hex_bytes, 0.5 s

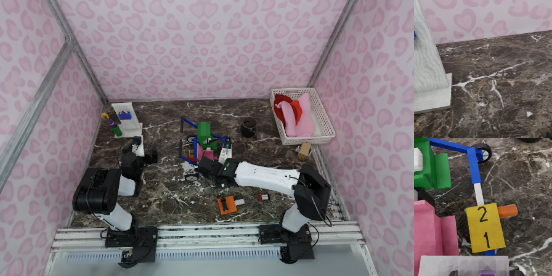R 73 848 431, 12 72 68, 98 0 -18, 42. L -290 880 548, 2 24 97, 100 6 -4, 95. Camera 986, 0 83 55, 100 0 0

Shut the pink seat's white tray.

7F580580380080080090A800800800800800800012
